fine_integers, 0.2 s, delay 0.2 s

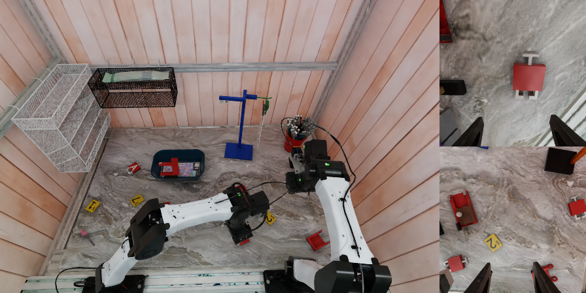R 267 -325 208, 38 3 -93, 7 -100 0, 44. L 161 -118 74, 3 -4 -100, -92 -40 -1, 72. Camera -114 -51 893, 64 -2 -77, -3 -100 0
26650,-32507,20842,-30690,-1038,-5989,4440,16145,-11842,7450,26114,-17127,806,7153

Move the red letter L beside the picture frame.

26650,-32507,20841,-30690,-1038,-5988,4500,15230,-13032,6195,25800,-17881,72,7228
